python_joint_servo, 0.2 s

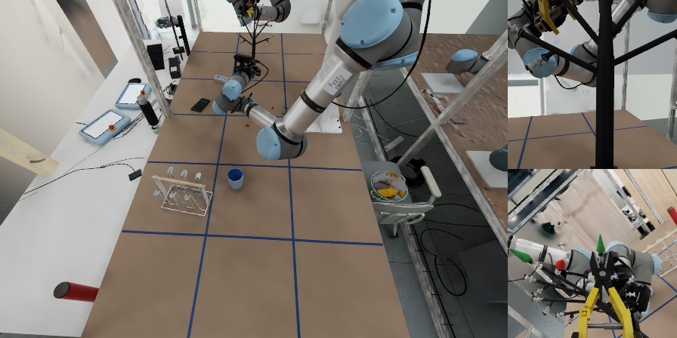R joints 66 -55 97 17 147 91, 441 -162 540, -9 96 -27, 76 -11 -64, 50. L joints -45 -136 -72 -209 -137 -34, 421 18 369, -26 -95 -17, -96 26 0, 16. Camera 373 1108 1006, 2 -57 -82, -100 -4 0
right.servo_j([1.159, -0.953, 1.686, 0.300, 2.561, 1.595])
right.gripper.move(0.050)
left.servo_j([-0.792, -2.369, -1.251, -3.652, -2.392, -0.587])
left.gripper.move(0.016)

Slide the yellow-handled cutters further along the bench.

right.servo_j([1.153, -0.948, 1.689, 0.280, 2.557, 1.576])
right.gripper.move(0.010)
left.gripper.move(0.000)
